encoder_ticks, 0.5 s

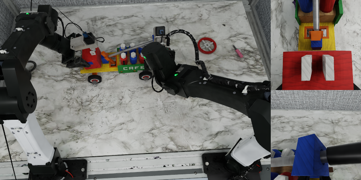R joints 43 98 60 1 36 24, 398 -61 148, 87 3 -50, 3 -100 0, 16. L joints -1 117 95 -65 37 87, 399 198 111, 2 -60 -80, -100 -3 -1, 70. Camera -24 27 790, 38 -1 -93, -5 -100 -1
2541,3163,2728,2065,2453,2323,16,2042,3381,3129,1308,2466,3038,70

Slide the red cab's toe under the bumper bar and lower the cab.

2541,3163,2728,2065,2453,2323,0,2042,3389,3129,1309,2467,3038,29
